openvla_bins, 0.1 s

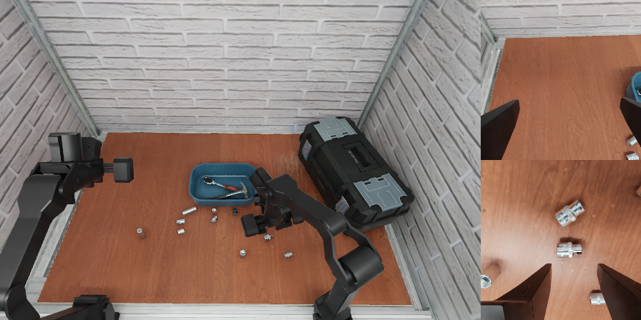R 96 223 872, -1 63 78, 96 -20 18, 38. L -366 11 758, 0 -19 98, 100 2 0, 86. Camera 883, 1 -63 -78

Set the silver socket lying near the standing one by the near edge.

127 132 133 128 125 124 114 128 128 128 128 128 128 255
